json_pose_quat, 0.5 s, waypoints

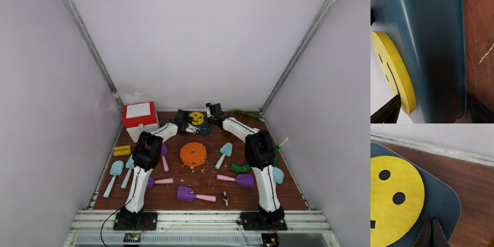R 584 -95 79, 65 16 -74, 25 -97 0, 2. L 559 44 51, 60 -36 -71, -61 37 -70, 93. Camera -49 63 800, 64 1 -77, 0 -100 -1
{"right": {"position": [0.584, -0.095, 0.079], "rotation": [0.043, -0.925, -0.116, -0.359], "gripper": 0.002}, "left": {"position": [0.559, 0.044, 0.051], "rotation": [0.187, -0.454, 0.807, -0.328], "gripper": 0.093}}

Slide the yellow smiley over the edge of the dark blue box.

{"right": {"position": [0.584, -0.095, 0.073], "rotation": [0.041, -0.927, -0.117, -0.354]}, "left": {"position": [0.561, 0.040, 0.051], "rotation": [0.191, -0.461, 0.803, -0.327]}}
